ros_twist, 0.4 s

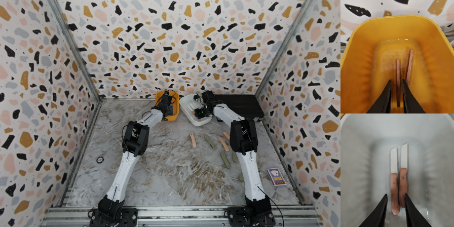R 584 -135 33, 49 24 -84, 45 -89 1, 35. L 637 79 33, 75 -7 -66, -11 -99 -1, 22. Camera -126 67 871, 65 -1 -76, -1 -100 1

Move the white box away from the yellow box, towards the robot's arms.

right_twist: {linear: {x: -0.051, y: -0.023, z: 0.110}, angular: {x: -0.58, y: -0.18, z: 0.68}}
right_gripper: {position: 0.036}
left_twist: {linear: {x: -0.131, y: 0.074, z: 0.172}, angular: {x: 0.06, y: -0.05, z: -0.10}}
left_gripper: {position: 0.022}
